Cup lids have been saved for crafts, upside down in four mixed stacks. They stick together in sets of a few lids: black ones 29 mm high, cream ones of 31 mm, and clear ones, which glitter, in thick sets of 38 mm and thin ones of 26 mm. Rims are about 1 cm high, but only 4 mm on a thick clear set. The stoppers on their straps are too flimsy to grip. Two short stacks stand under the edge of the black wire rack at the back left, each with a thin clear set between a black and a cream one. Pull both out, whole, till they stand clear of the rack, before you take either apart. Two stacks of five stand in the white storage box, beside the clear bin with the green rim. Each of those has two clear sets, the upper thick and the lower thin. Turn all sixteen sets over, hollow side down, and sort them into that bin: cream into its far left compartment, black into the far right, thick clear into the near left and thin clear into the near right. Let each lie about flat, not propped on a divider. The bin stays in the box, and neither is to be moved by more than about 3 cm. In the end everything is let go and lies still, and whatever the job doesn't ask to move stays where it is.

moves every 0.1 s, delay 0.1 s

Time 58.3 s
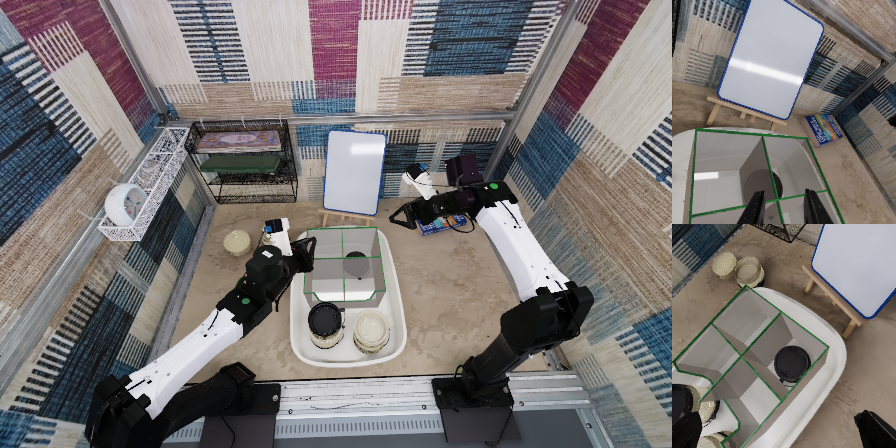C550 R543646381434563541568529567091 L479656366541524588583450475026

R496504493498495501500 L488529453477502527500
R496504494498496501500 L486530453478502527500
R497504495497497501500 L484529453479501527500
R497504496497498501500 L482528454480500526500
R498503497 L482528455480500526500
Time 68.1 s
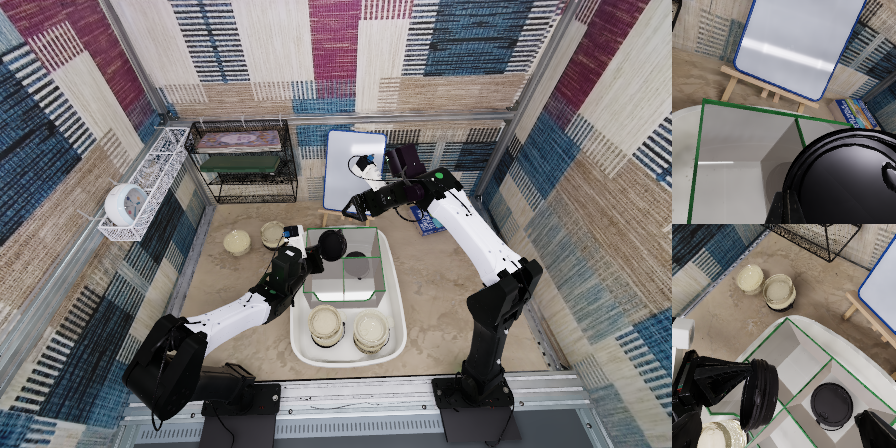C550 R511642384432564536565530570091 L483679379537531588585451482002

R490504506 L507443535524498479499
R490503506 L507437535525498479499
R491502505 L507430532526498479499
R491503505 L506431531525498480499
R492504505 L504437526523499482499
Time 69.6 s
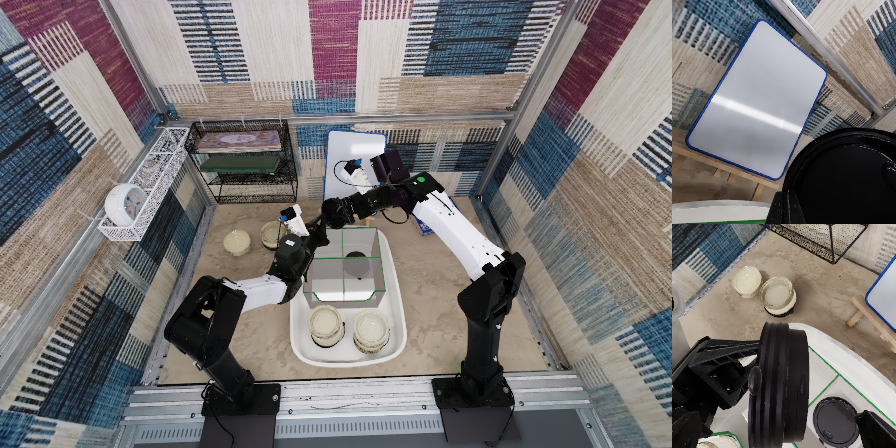C550 R504648387432564536565530570091 L487665397536495593571436469001

R496502502 L499496499
R497501502 L500497499
R497501501
R497501501
R497501501
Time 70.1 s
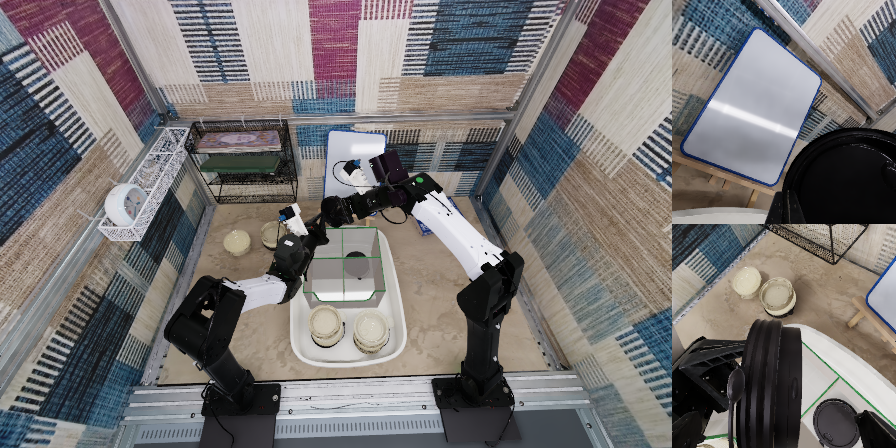C550 R504648388432564537565530570091 L487663397536492593570436468001

R498501501
hold
hold
hold
hold
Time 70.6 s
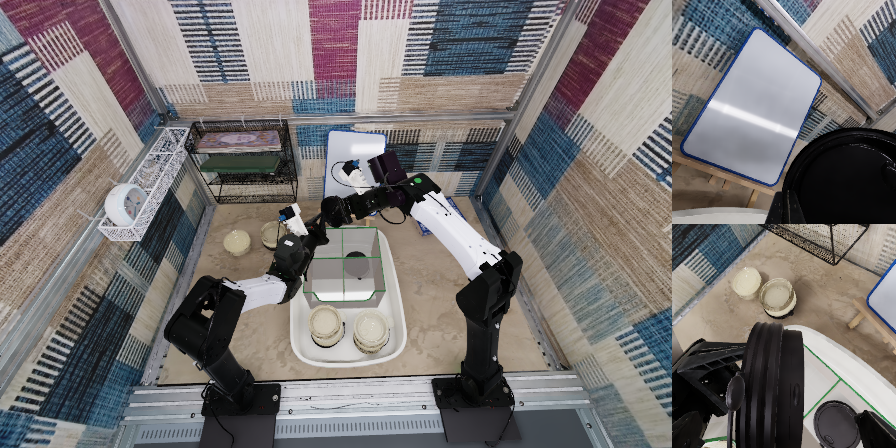C550 R503649388432564537565530570091 L487663397536492593570436468001

R500499500500500501460
R500499500500500501460
R500499500500500500460
R501498499500500500461
R501498499500500500469
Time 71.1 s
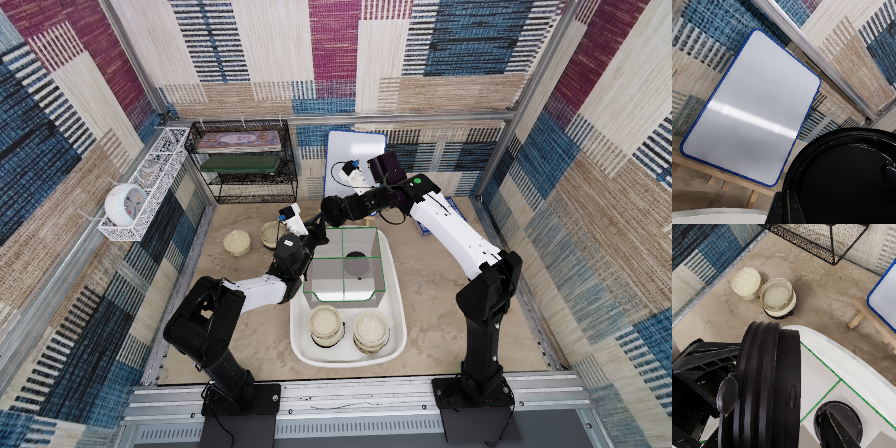C550 R503649388432564537565530570036 L487663397536492593570436468001

R501498500500500500486
R501498500500500500487
R501498499500500501487
R501498499 L500500500500500500520
R501498499 L500500500500500500520
R500498498 L500501500500500500515
R499498498
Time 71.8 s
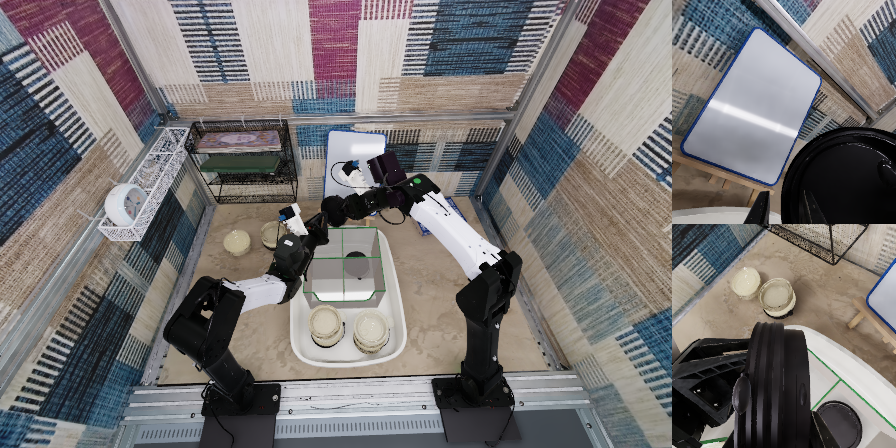C550 R503649388432564537566530569027 L487663397536493593570436468020

R499498498
R500498499
R502499501 L495499493
R503500503 L491499486
R506501506 L484497475
R509502510 L480498469
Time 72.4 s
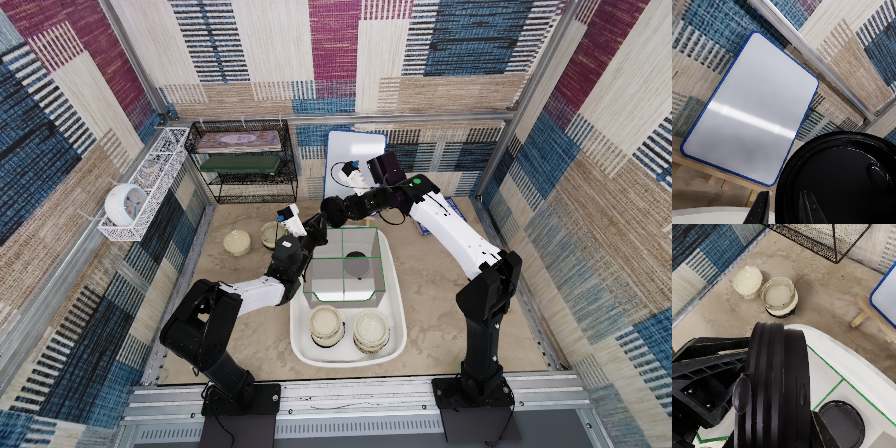C550 R503649388432564536565531569027 L485661393536491593569436467020

R512502510504498496490 L477489476502498499505
R513503508506496492490 L476481486504497498505
R512503505508493488490 L476477494506496498500
R509504505506495490490 L484489498503497499500
R512509504508494486490 L479499501497496502500
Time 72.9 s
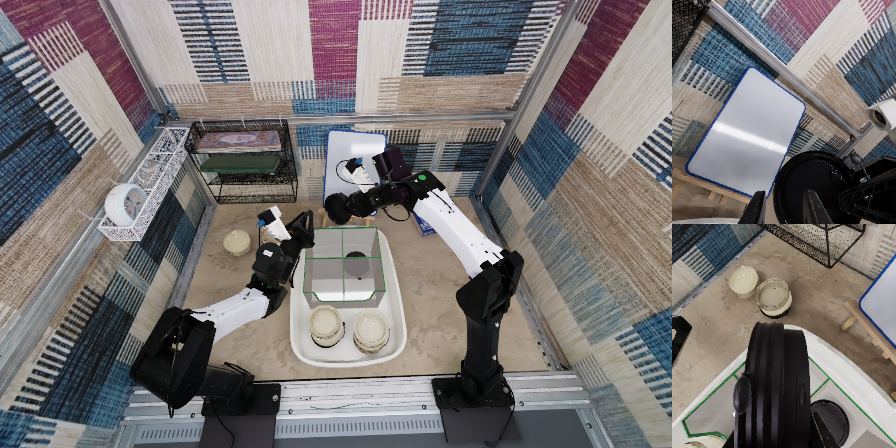C550 R506648390432564537563525573027 L476650387531481593568436464025

R515513503510493482490 L472506505492494505500
R516514503512493479490 L462514509486492507500
R515513503512492478490 L461521511482492509500
R512512503510494480490 L472525511482495509500
R511512502509494480490 L473534512480496509500
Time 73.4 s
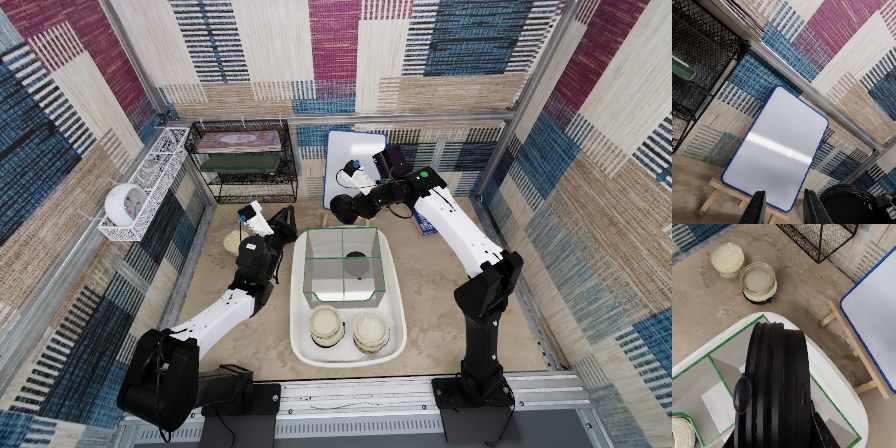C550 R510649390440569540560506580027 L463648389522489597574436477025

R510514499509493479490 L471537512478497510500
R509514499508494481490 L472533510480497509500
R509514499508494480490 L471531510480498509500
R509514500508494480490 L471533509479499509500
R509512500507494481490 L473533509481500509500
